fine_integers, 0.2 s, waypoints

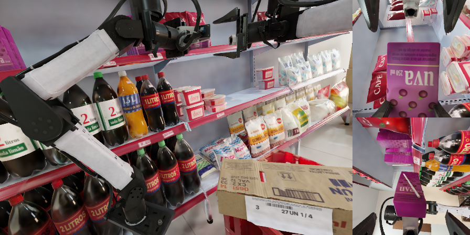R 337 74 901, -16 98 8, -1 8 -100, 92. L 303 169 911, 99 -14 -6, -5 8 -100, 41. Camera -210 -28 813, 83 48 -28, 45 -88 -19
33668,7435,90136,-14868,-1157,1286,9153,30255,16854,91058,-11206,13855,-12259,4090

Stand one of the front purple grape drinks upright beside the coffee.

32528,8782,90305,-14713,-1183,959,9180,30254,16854,91059,-11206,13855,-12259,1868
